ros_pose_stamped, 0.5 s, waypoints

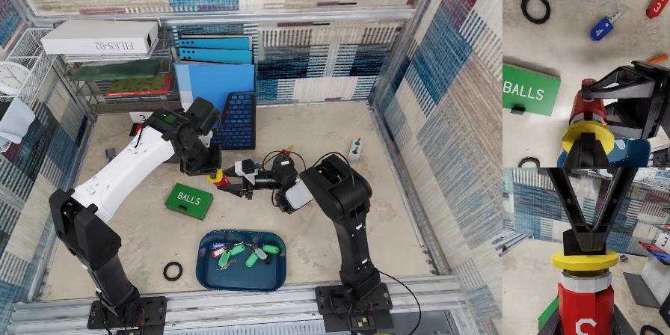R 317 43 141, 2 100 5, 98 -3 18, 40. L 308 63 209, 18 -24 -95, -7 -97 23, 11. Camera -148 -19 889, 56 -3 -83, -6 -100 0
right_pose: {position: {x: 0.3171, y: 0.0425, z: 0.1413}, orientation: {x: -0.446, y: -0.525, z: -0.562, w: 0.457}}
right_gripper: {position: 0.0400}
left_pose: {position: {x: 0.3085, y: 0.0628, z: 0.2085}, orientation: {x: 0.988, y: -0.022, z: 0.096, w: 0.118}}
left_gripper: {position: 0.0115}

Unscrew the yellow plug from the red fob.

right_pose: {position: {x: 0.3177, y: 0.0425, z: 0.1414}, orientation: {x: -0.447, y: -0.524, z: -0.563, w: 0.456}}
right_gripper: {position: 0.0000}
left_pose: {position: {x: 0.3021, y: 0.0707, z: 0.2376}, orientation: {x: 0.988, y: -0.023, z: 0.093, w: 0.123}}
left_gripper: {position: 0.0000}
